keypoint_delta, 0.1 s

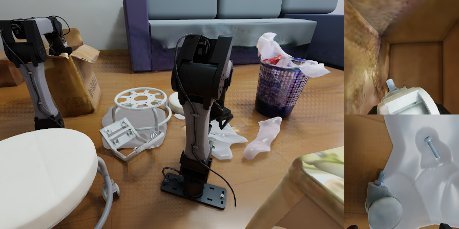R 165 406 579, 6 100 8, 87 -9 48, 76. L -577 245 976, -17 82 55, 95 -1 30, 49. Camera 488, 0 50 86, 100 0 0

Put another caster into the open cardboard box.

R498500495492496496485507492 L499551491509530438539531450
